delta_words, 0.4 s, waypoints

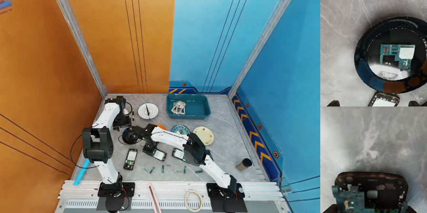R -52 852 347, 1 100 0, 40 0 92, 58. L -235 755 454, 0 100 -2, 97 0 23, 66. Camera 874, 0 76 65, 100 0 0

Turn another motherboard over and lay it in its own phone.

R right 1 down 2 tipaway 0 open 12 L open 1
